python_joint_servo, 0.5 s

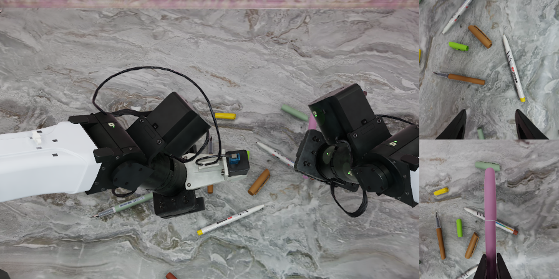R joints 35 70 37 -24 8 50, 260 -157 93, 52 18 -84, -21 -92 -33, 10. L joints -52 85 51 -29 2 32, 206 33 87, 25 -37 -90, -97 -16 -20, 55. Camera -111 0 724, 54 2 -84, 2 -100 -1
right.servo_j([0.602, 1.228, 0.651, -0.426, 0.141, 0.870])
right.gripper.move(0.010)
left.servo_j([-0.902, 1.481, 0.888, -0.509, 0.034, 0.556])
left.gripper.move(0.055)

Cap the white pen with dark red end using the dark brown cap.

right.servo_j([0.632, 1.411, 0.794, -0.609, 0.448, 1.317])
right.gripper.move(0.000)
left.servo_j([-1.115, 1.424, 0.881, -0.638, -0.258, -0.156])
